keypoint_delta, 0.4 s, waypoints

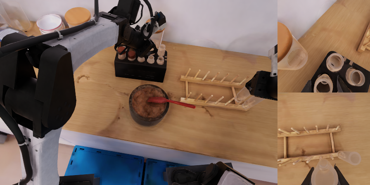R 367 382 230, 15 83 53, 97 -4 -22, 29. L 68 441 435, 65 68 35, 46 1 -89, 37. Camera 556, 3 89 46, 100 -4 0

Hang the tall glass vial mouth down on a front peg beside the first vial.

R496504496499497503488499508 L500500500498500504502500496
